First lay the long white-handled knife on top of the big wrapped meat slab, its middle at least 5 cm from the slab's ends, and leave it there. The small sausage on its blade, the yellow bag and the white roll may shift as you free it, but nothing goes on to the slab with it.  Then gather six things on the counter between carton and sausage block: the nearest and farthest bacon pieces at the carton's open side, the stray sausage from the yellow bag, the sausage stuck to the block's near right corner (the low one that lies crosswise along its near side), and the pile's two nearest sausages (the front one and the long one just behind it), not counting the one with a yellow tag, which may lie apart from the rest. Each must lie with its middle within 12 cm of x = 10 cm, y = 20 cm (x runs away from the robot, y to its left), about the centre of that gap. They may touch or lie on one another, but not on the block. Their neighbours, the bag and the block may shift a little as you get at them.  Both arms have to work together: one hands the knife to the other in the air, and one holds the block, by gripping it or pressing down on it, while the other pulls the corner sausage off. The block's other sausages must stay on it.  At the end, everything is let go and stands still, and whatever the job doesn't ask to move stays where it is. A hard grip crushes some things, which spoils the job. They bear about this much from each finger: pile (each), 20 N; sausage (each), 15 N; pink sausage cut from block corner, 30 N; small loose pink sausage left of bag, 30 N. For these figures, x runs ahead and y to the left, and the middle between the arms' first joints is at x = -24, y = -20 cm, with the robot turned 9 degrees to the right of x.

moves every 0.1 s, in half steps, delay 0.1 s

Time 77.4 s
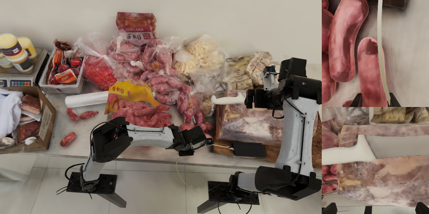C557 R593654355503590544600500493094 L530716337530591529507529404032

L511334530516500462500
L525370526517500466500
L531398521516500468500
L536406521517500470508
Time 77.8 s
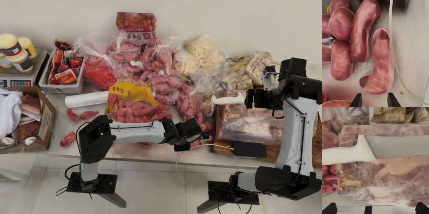C557 R593654355503590544600500493094 L527707338532590529508528404032

L540404521516500468500
L541404523518500468500
L544402524517500466500
L544404524517500466500
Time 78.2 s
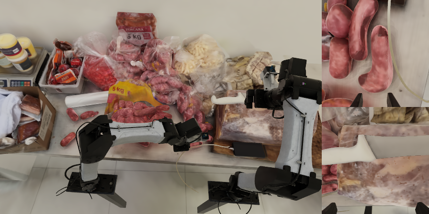C557 R593654355503590544600500493094 L527705338534589530508529405030

L540414521515500469500
L534438517512498477500
L521468512509498487500
L508496507505498496500
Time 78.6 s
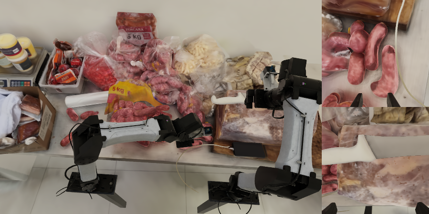C557 R593654355503590544600500493094 L533695341545582535512533406030

L499508503
L497510499
L495512498
L494512496
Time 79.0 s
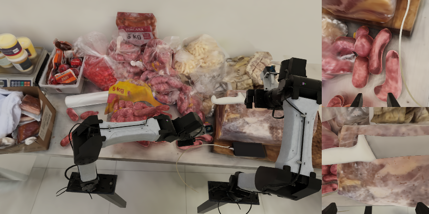C557 R593654355503590544600500493094 L533694341546581536512534407030

L494512496
L494512496497500503508
L497510497
L497506499
L497506497
